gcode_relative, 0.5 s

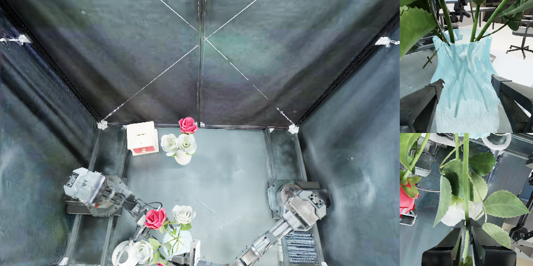R -254 95 301, 11 97 -20, -95 4 -32, 2. L -183 124 145, -59 -81 -2, -81 59 -1, 61. Camera -175 4 1149, 44 -1 -90, 2 -100 2

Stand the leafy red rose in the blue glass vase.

T1 G91 G1 X-0.9 Y-0.2 Z-11.1 A-0.3 B-1.0 C0.1 S0.0
